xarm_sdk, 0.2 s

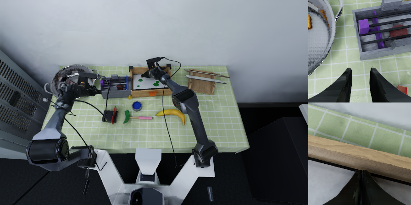R 550 -19 41, 56 20 -80, 33 -94 0, 0. L 327 288 183, 56 -7 -83, -12 -99 0, 20. Camera -142 -29 938, 46 -2 -89, 0 -100 2
right.set_servo_cartesian([549.6, -19.0, 40.6, -179.8, -36.6, 19.0])
right.set_gripper_position(0)
left.set_servo_cartesian([327.4, 287.9, 182.5, 179.9, -34.1, -6.9])
left.set_gripper_position(171)

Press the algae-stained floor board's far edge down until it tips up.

right.set_servo_cartesian([548.1, -20.8, 25.5, -180.1, -34.9, 18.8])
